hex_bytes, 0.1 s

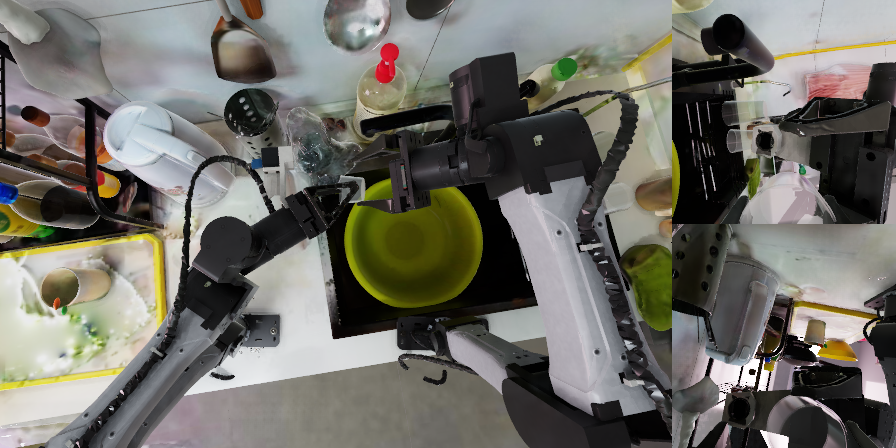R 32 435 122, -81 58 0, 14 19 -97, 62. L 11 439 108, 85 7 53, 13 -99 -8, 40. Camera 873, -2 99 13, 100 2 0

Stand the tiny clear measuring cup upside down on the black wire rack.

80080080080080080055D800800800800800800FFF
